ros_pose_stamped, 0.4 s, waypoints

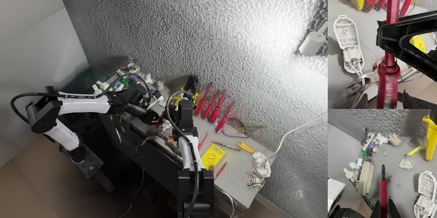R 401 117 159, 38 80 -47, 47 -61 -65, 9. L 337 119 123, 46 -59 -66, -23 -80 55, 40. Camera -19 -222 986, 41 35 -84, 66 -76 0
right_pose: {position: {x: 0.4007, y: 0.1165, z: 0.1588}, orientation: {x: -0.848, y: -0.129, z: -0.289, w: 0.425}}
right_gripper: {position: 0.0086}
left_pose: {position: {x: 0.3369, y: 0.1188, z: 0.1228}, orientation: {x: 0.911, y: -0.035, z: 0.263, w: 0.314}}
left_gripper: {position: 0.0396}

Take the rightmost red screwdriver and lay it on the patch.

right_pose: {position: {x: 0.4007, y: 0.1165, z: 0.1588}, orientation: {x: -0.850, y: -0.132, z: -0.288, w: 0.421}}
right_gripper: {position: 0.0000}
left_pose: {position: {x: 0.3373, y: 0.1164, z: 0.1201}, orientation: {x: 0.913, y: -0.030, z: 0.260, w: 0.314}}
left_gripper: {position: 0.0401}
